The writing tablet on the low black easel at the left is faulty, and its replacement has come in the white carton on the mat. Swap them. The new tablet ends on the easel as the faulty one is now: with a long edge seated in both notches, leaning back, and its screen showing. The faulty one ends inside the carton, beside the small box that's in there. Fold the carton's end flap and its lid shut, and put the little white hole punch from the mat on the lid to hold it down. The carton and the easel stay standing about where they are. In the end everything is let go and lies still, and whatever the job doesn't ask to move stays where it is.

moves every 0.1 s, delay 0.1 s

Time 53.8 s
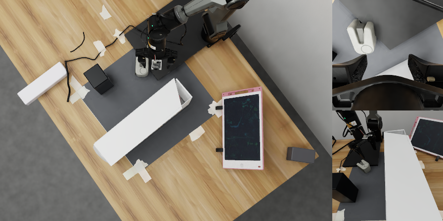C584 R490850329496595468600502494076

hold
R491502502
R482505503
R468507504
R457507504
R462512503
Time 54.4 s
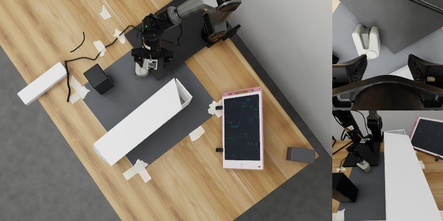C584 R485853331499595469600499495076

R471516501
R483522499
R489525498
R493522498
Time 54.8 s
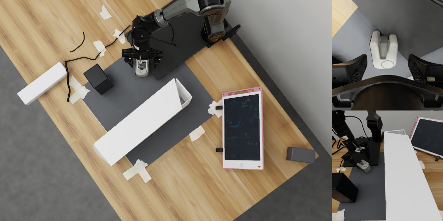C584 R477860332498595470600500496076

R497519499
R498511499498502500460
R498504499498502500460
R498500499499502500460
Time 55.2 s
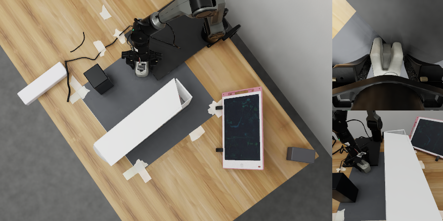C584 R477866332497595469600501495055

R499499499499501500460
R499499499499501500460
R499499499499501500460
hold
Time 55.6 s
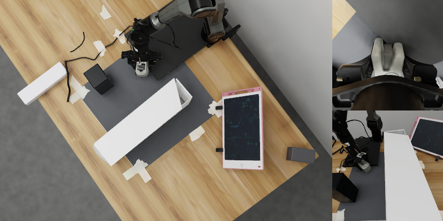C584 R476866332497595469600501495049

hold
hold
hold
R500490499
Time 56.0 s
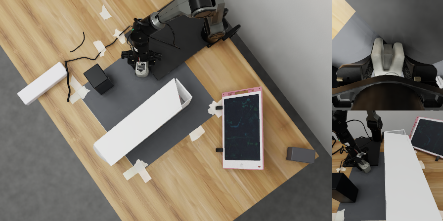C584 R476866331497595468600501494049

R500482500
R500464499499502501490
R500448499498503502490
R502434498496509502490
